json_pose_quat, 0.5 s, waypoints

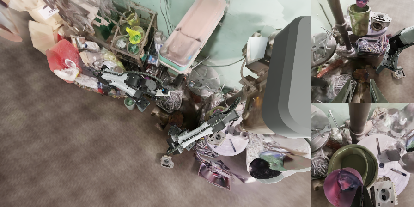R 235 -323 722, 53 -18 -83, -11 -98 15, 4. L 93 27 713, 37 -77 -52, -90 -43 0, 30. Camera -171 -114 1680, 19 17 -97, 67 -74 0
{"right": {"position": [0.235, -0.323, 0.722], "rotation": [0.088, 0.955, -0.030, 0.281], "gripper": 0.004}, "left": {"position": [0.093, 0.027, 0.713], "rotation": [0.262, 0.738, -0.466, 0.413], "gripper": 0.030}}

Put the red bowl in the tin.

{"right": {"position": [0.245, -0.334, 0.719], "rotation": [0.171, 0.954, -0.128, 0.211], "gripper": 0.000}, "left": {"position": [0.093, 0.034, 0.708], "rotation": [0.254, 0.746, -0.461, 0.408]}}
